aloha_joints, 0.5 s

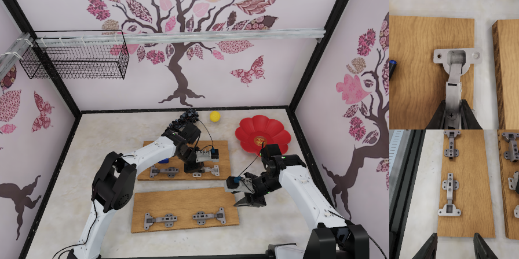R joints 3 73 53 -69 -40 -89, 191 -186 146, -3 65 -76, 100 5 0, 44. L joints -40 133 108 -46 24 48, 362 -80 50, -2 -50 -87, -100 2 1, 18. Camera -115 -47 891, 63 -1 -77, -2 -100 -1
[-0.694, 2.327, 1.892, -0.796, 0.418, 0.830, 0.19, 0.056, 1.275, 0.922, -1.201, -0.701, -1.562, 0.47]

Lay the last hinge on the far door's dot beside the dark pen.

[-0.697, 2.313, 1.867, -0.766, 0.401, 0.831, 0.00, 0.056, 1.275, 0.922, -1.201, -0.701, -1.561, 0.47]
